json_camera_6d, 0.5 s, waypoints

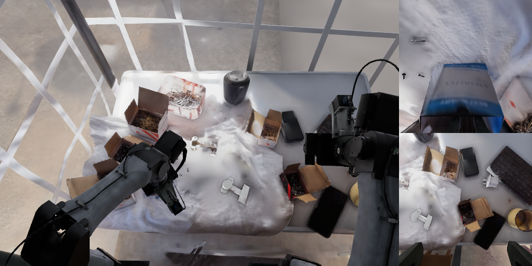R 298 37 654, 4 2 100, 100 3 -4, 92. L -125 152 851, -9 35 93, -82 51 -27, 14. Camera 903, -2 -47 -88
{"right": {"position": [0.298, 0.037, 0.654], "rotation": [0.027, -1.000, 0.016, 0.999, 0.027, -0.042], "gripper": 0.092}, "left": {"position": [-0.125, 0.152, 0.851], "rotation": [0.571, 0.785, -0.242, -0.816, 0.509, -0.273], "gripper": 0.014}}

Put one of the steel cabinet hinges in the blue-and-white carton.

{"right": {"position": [0.298, 0.037, 0.654], "rotation": [0.027, -1.000, 0.014, 0.999, 0.026, -0.042], "gripper": 0.092}, "left": {"position": [-0.097, 0.092, 0.806], "rotation": [0.682, 0.653, -0.329, -0.730, 0.630, -0.265], "gripper": 0.023}}
